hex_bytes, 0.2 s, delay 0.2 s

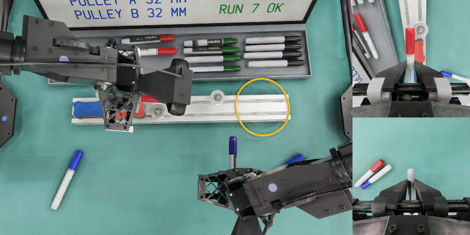R 111 601 -21, 1 100 1, -100 1 3, 12. L -100 568 158, -2 100 9, -8 9 -99, 13. Camera 681, -1 98 20, 100 1 0

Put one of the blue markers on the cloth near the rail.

80D9387F67FE8088D7FFF85A6D084883A7EE7C9FFF
